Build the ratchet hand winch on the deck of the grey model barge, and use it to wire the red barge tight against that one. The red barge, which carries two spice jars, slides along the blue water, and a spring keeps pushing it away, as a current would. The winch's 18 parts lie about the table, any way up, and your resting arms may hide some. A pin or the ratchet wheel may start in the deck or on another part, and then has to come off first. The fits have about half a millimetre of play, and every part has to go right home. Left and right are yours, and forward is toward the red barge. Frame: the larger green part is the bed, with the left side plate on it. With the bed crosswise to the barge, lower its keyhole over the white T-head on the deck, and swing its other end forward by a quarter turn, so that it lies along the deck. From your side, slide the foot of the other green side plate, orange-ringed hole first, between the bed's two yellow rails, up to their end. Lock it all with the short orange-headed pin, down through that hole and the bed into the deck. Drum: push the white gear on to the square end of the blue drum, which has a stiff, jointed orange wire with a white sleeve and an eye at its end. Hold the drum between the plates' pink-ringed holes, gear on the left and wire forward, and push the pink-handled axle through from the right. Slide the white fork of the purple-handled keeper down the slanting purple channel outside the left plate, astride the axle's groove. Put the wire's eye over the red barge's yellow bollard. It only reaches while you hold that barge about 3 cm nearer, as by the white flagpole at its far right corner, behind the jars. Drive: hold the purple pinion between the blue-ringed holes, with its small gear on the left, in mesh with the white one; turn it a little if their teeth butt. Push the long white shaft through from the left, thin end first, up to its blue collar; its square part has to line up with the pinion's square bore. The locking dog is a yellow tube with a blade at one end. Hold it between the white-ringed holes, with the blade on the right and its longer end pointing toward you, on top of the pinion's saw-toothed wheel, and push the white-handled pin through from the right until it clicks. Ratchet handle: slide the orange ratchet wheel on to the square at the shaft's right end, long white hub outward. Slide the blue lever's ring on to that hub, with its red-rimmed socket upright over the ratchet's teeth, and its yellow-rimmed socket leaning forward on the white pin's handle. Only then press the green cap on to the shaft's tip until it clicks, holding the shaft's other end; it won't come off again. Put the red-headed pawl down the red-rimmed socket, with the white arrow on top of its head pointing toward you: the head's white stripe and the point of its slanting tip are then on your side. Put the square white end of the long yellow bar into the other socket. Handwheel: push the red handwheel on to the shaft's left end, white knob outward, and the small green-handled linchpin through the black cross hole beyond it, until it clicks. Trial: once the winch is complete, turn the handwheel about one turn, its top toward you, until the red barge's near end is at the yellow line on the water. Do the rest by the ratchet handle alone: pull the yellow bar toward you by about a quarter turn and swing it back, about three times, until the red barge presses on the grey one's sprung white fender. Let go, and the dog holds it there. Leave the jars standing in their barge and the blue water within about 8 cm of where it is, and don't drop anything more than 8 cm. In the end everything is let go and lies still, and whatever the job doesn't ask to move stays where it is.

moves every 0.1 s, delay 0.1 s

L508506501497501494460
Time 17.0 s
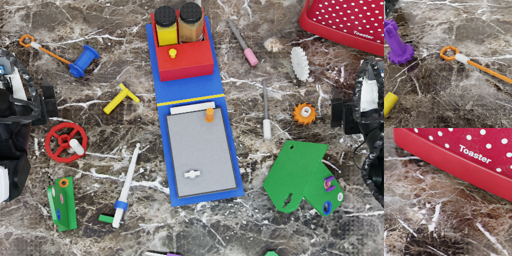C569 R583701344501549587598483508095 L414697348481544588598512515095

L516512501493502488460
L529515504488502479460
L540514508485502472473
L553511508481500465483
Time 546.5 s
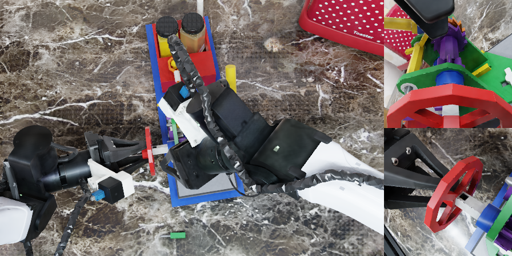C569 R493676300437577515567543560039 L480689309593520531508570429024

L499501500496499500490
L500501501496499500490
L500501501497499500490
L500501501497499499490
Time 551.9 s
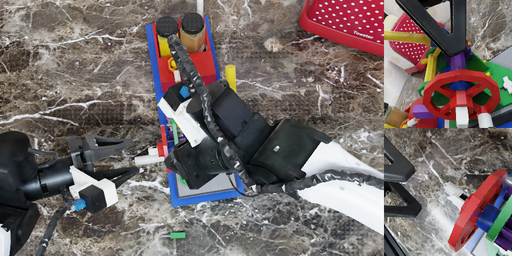C569 R493676300437577515567543560021 L475680304593518533511571430050

R502499495501496496500 L486485520492489502500
R503496492503492493500 L488476541495486501500
R501496486507485489500 L471483535496480501500
R498499480510478486500 L451493522498475501500
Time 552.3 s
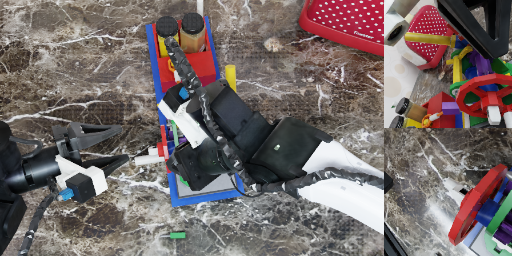C569 R493675299439578513566541563021 L472670309591518538515571431050

R497514470512469481500 L440510513501473501500
R499527465514464478500 L444521511503475501500
R502535462514460476500 L464537518500483500500
R503536463514459477500 L480538524500490500500
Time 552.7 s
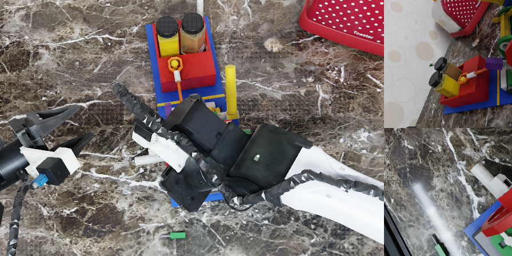C569 R491677290449586506548523585021 L455669316577516562532574441050

R503533469513462480500 L492532525501494500500
R502531473512466484500 L495524522503494501500
R502531479509473487500 L496517515505495501500
R502532483507478490500 L496515512504495501500
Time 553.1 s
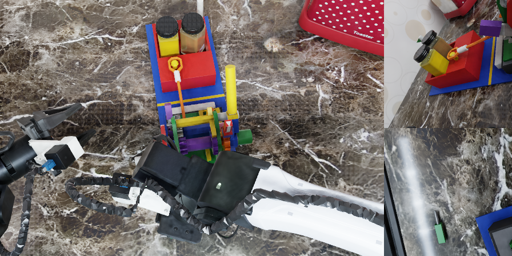C569 R490687279464593500516506599021 L454682323576519562535569436050

R505532488504485491500 L495516507501495501500
R508531490502490492500 L496516502499495501500
R506521494501494494500 L494511500499495501500
R504514496501497496500 L494510498499495501500
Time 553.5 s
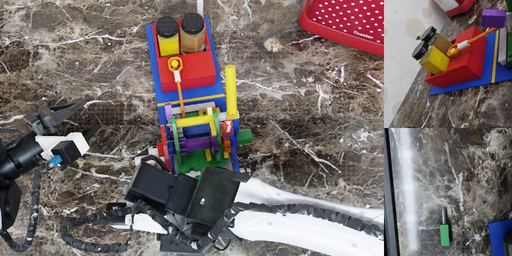C569 R490694276471596499501502600021 L454685326576518563535569437050

R502509497500498498500 L493508498499495501500
R503509497 L494509497498496501500
R504509497500499497500 L494510497497496501500
R504510496500499497500 L494510497497496501500
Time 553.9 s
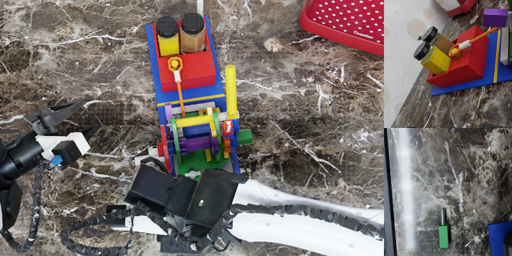C569 R490695276471596499500501600021 L454685326575518563536570438050

R504508497499499497500 L494509497498496501500
R502506498 L496505499499497501500
R501503499 L497502500
L497499501
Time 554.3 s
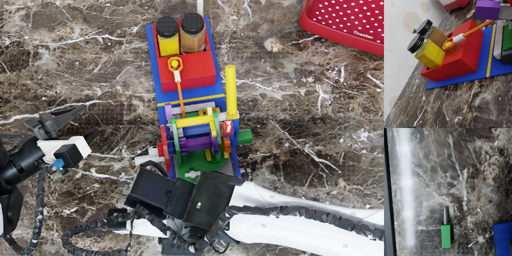C569 R491697275474596499499501600021 L454688325574520565537568437050

L498498501
hold
hold
hold
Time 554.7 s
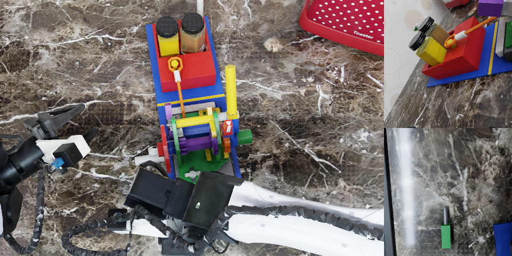C569 R491697275474596499499501600021 L453688325573520565537568437050

hold
R496504501502500502500
R491510502503500503500
R488518501504499504500
R486524501504499504500
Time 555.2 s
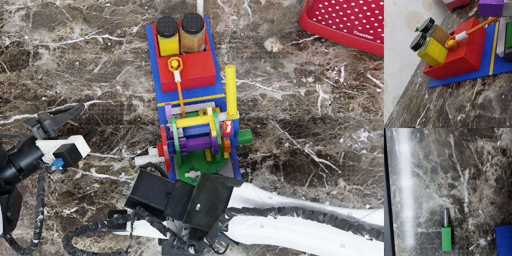C569 R491699275473596499499501600021 L453688325573520566537569438050

R486527501504500503500
R486525503503500503500
R487520504503501503500
R489517504502501503500
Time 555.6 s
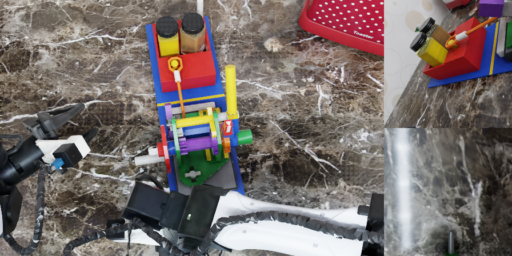C569 R489708274474596499497500600021 L453688325573520566537569438050

R492513503502501502500
R494511502
R496507502
R497503502
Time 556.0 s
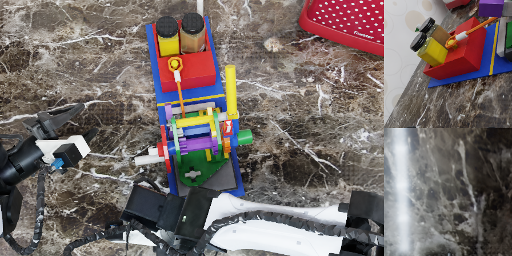C569 R487712274473596500497499600021 L453688325573520566537569438050

R497501502
R497501502
R497501502
R498501502
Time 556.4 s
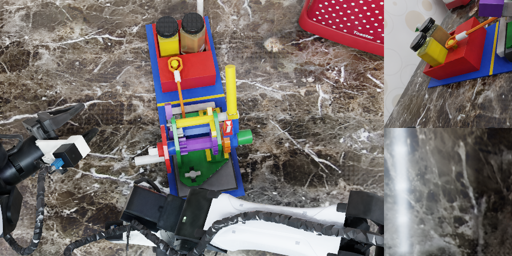C569 R487712274473596500497499600021 L453688325573520566537569438050

R498501501
hold
hold
hold
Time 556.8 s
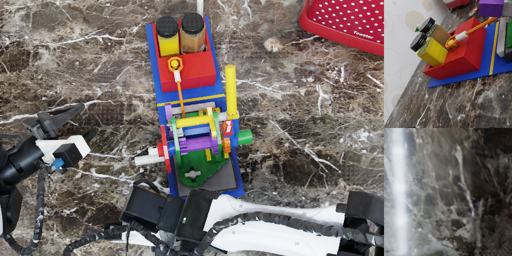C569 R486712274472596501497498600021 L453688325573520566537569438050

R501501500499500500479
R501501500499500500479
R501501500500500500494
hold
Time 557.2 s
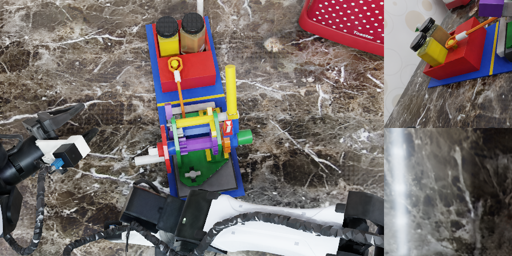C569 R486712274472596502497498600004 L453688325573520566537569438050

hold
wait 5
R504494499499500498497 L502505499494501499484
R507488499499499496497 L504509499488501497484
R509475501502495496497 L508511498481501496491
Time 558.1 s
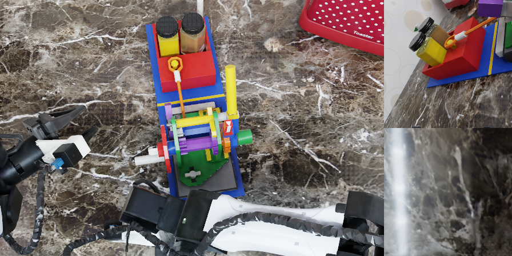C569 R486712274472596502497498600003 L453688325573521565537568437039

R509461504505491497497 L512512496475502495500
R509445514515480500497 L517510491468503495500
R509434522524471502497 L520510488462502496500
R512433527531463501497 L522507481458502497500
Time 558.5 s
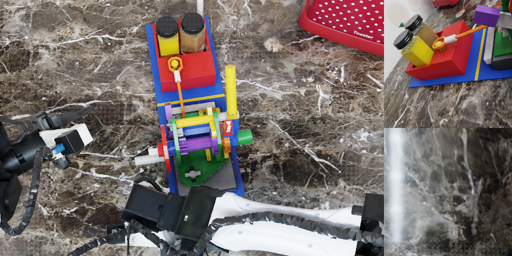C569 R490706275476597504487493599004 L457687326576529558537554424035

R514437528535459499497 L522507474454501498500
R507451527538458495497 L521505467451500501500
R499462526539459493497 L521502462450500503500
R492477521540461490497 L520498455449500506500
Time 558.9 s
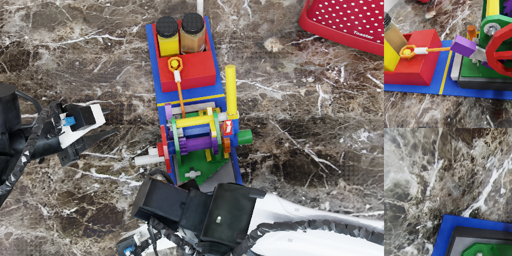C569 R493690282470592524453463580004 L465683321580545540533523408035

R486485513540462488497 L518494450448500509500
R485484504539463487497 L515490445449500512500
R484479499538466487497 L512488442450500515500
R485475497535470488497 L508490443454500517500
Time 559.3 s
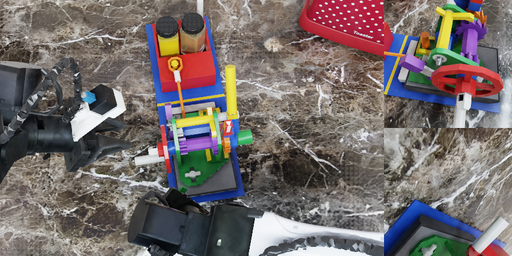C569 R490689283469584544423451540004 L473674310578560515529487405035

R487473496533474488497 L505491445458500518500
R488473500528480490497 L501492453465500517500
R489474502524484492497 L499492460471500515500
R490477505517489495497 L498496471479500512500
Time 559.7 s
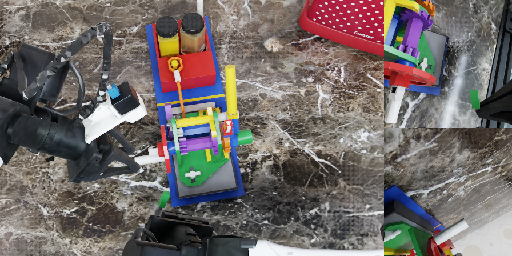C569 R486685280465574557411455503003 L478667297571570492529460413035

R490480506513492497497 L499498479485501510500
R492483505509495499497 L498502486490501508500
R493485504506497500497 L498504491493500506500
R494486502504499501497 L497506494494500505500
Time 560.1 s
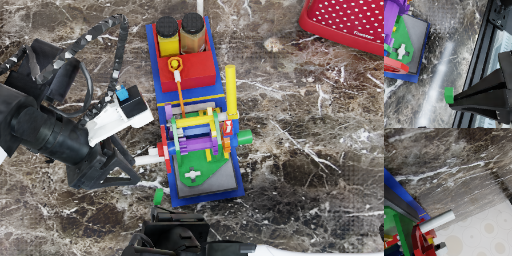C569 R485683281464570561409460492003 L478664292567573483531453417035

R494487502503499501497 L497507496495500504500
R494487502503499502497 L498506496496500504500
R494487502503499502497 L498506497497500504500
R495488501503500502497 L499505498498500503500
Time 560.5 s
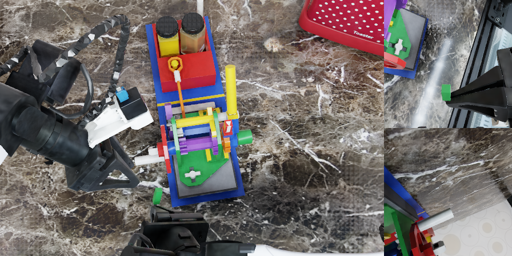C569 R485683281463570562409460491003 L478664291566573481532451419035

R496490501 L499503499
R498494500 L500502499
hold
hold
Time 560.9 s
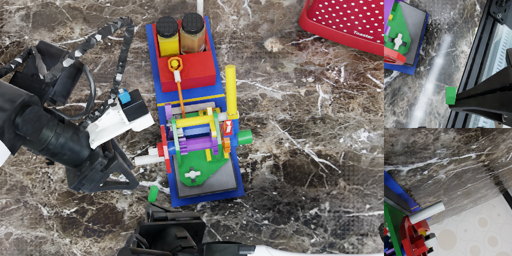C569 R483680281462567563409459490003 L477665291564574480533450420035

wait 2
L502502501501500498500
L504503502503500497500
L505506501504500496500
L506508499504500495500
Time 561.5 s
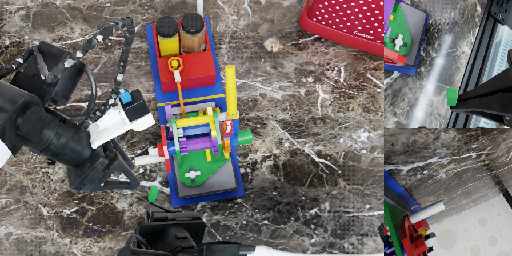C569 R483680281462567563409459490003 L478666291564574481533451419035

L507508498504499495500
L509506498504499495500
L511506499503499496500
L512507500503499496500
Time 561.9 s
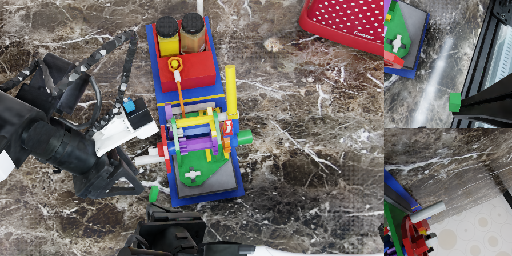C569 R483680281462568563409459490003 L479670290565574482532451419035

L513508500503499497500
L512509500503499497500
L512508501503499497500
L510508501503499498500
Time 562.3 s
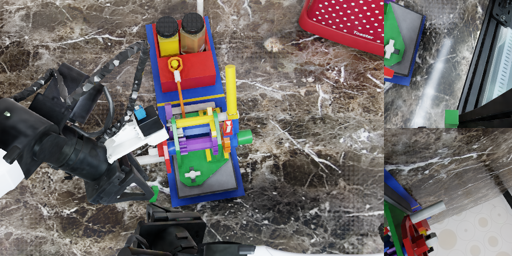C569 R483680281463568563409459490003 L483673288566573481531451419035

L509507500502500498500
L507507499
L504505500
L502503501
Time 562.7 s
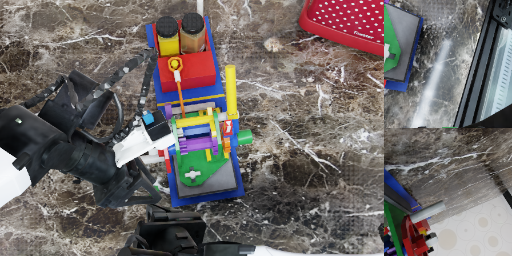C569 R483680281463568563409459490003 L485675288566573481531451419035

L501501502
L501501502
hold
hold
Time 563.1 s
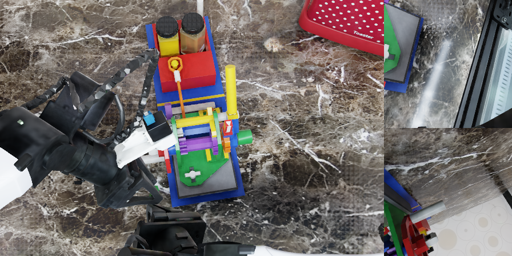C569 R483680281463568563409459490003 L486676288566573481531451419035

hold
L500499501502500499465
L500498500501500500465
L500499500501500500487
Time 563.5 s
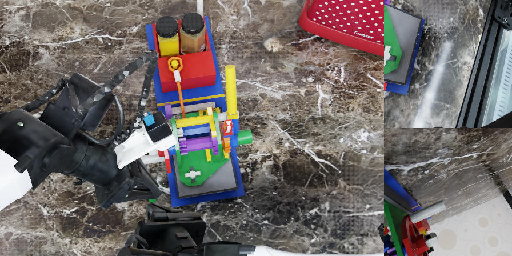C569 R483680281463568564409459490003 L486676288567572482531451418011

L500500501501500500492
L500499501501500500492
L500500501500500500492
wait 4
R500500500499500500528
R500500500499500500528
R500500500499500500519
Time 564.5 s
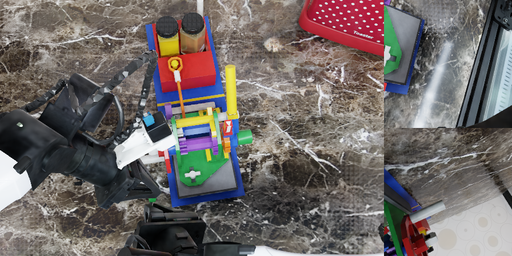C569 R483680281462567564409459489020 L486676288567572483531452418009

hold
hold
hold
hold
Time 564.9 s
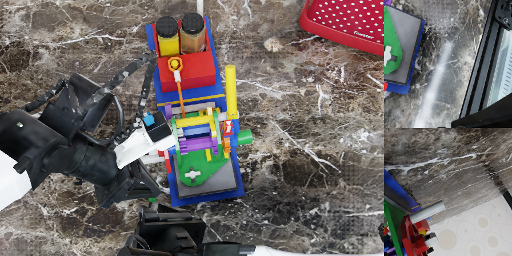C569 R483680281462568563409459490030 L486676288567572483531452418009

L500499499
L498498500
L496496502499501501492
L492488506498502502492
L489480511497502503492
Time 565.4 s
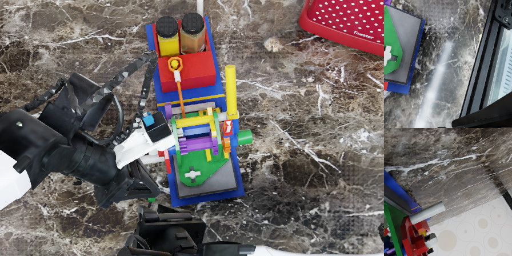C569 R483680281462568563409459490030 L485676288566573483531452418009

L485467518496503501492
L481459519494503500492
L482446519491503493492
L485438514487503486492
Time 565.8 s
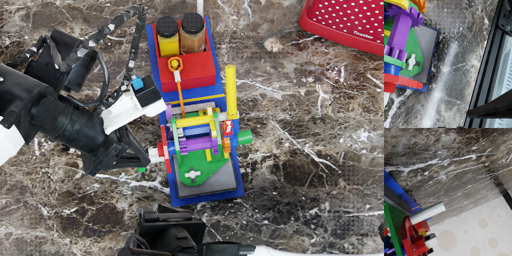C569 R483680281462568563409459490030 L481664299566573484532454417009

L496449506483503476492
L506463501479502468492
L503504510480502472492
L497533527484500478492
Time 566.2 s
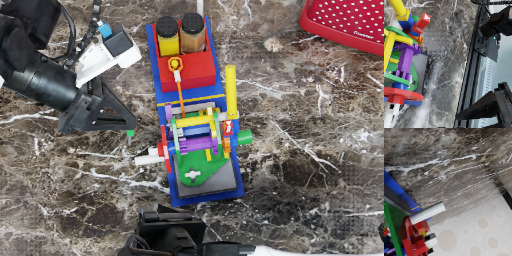C569 R483680281462568563409459490030 L479651307579557479521441422009

L492555538487497485492
L492562541490496488492
L505549534494496488492
L517537529496496488492
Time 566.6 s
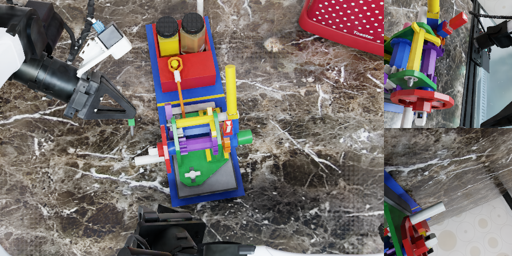C569 R483680281462568563409459490030 L476669319586543474516428433009

L521524514497497490492
L520517503496498492492
L514512492494499494492
L508510488494499496492
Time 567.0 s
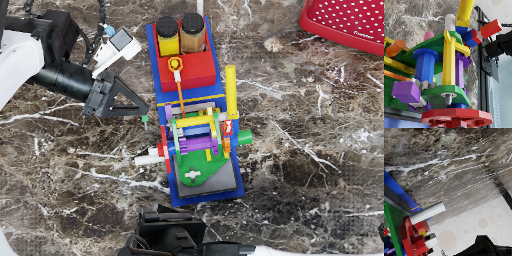C569 R483680281462568563409459490030 L481679324589538475512427433009

L504504490494498496492
L503498492495499497492
L503492495496499496492
L503491495496499496492
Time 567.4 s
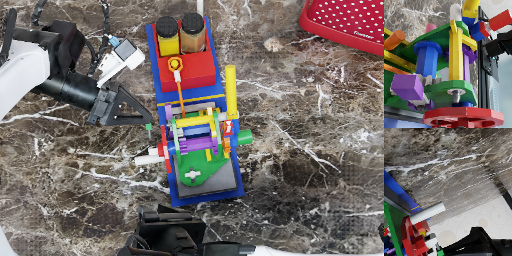C569 R483680281462568563409459490030 L482683322590537475512425435009

L503491495496499497492
L503491495496499497492
L502492495497499497492
L501494496498500498492
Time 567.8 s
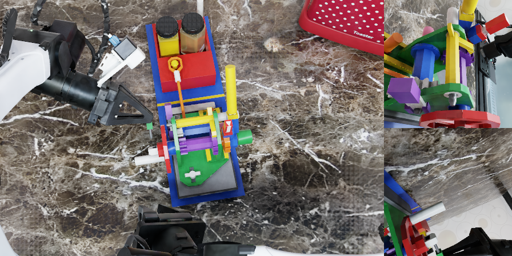C569 R483680281462568563409459490030 L482682322590535475511424436009

L500496497
L500499498
hold
hold
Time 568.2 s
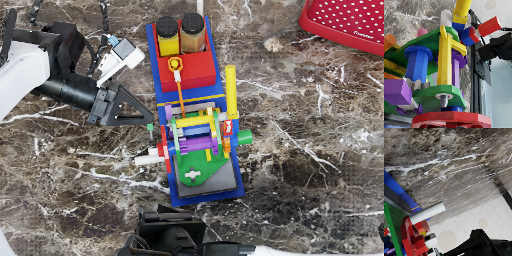C569 R483680281462568563409459490030 L482680321591533474510423437009

hold
hold
hold
hold
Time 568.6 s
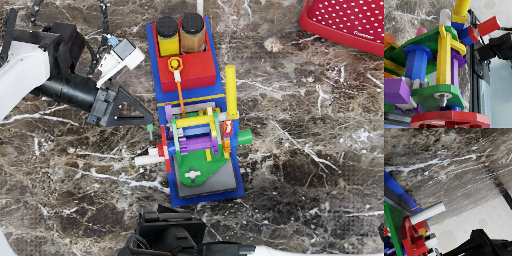C569 R483680281462568563409459490030 L482680320591533474510423438009

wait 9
R500501500
R501500500
R502500499
R505497496501501499500
R508495494
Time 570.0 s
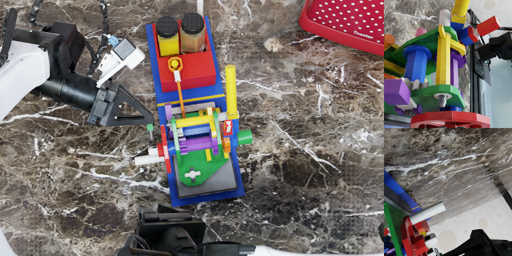C569 R483680281462568563409459490030 L482680321591533474510423437009

R510490490499503501500
R511485487497505504500
R509486493490512510500
R508490501484519516500
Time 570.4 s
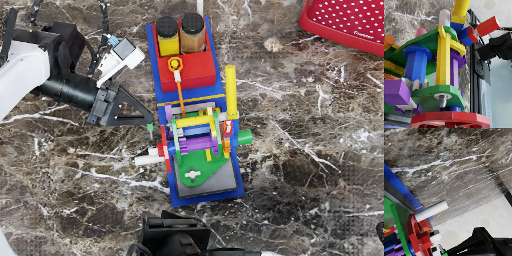C569 R485678278462569562410457493030 L483680321591533474510423437009

R506497508478527521500
R505501511473532524500
R504501512470535526500
R503501510469536527500
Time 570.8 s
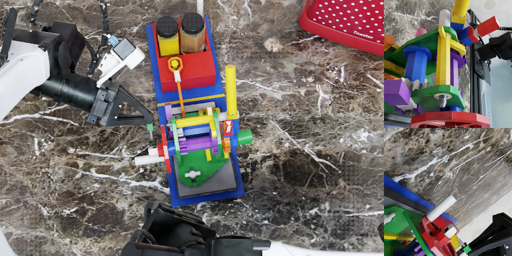C569 R487675281464573558422442524030 L483680321591533474510423437009

R503502509469536527500
R503502508468537526500
R502501508468537526500
R501499508468538526500
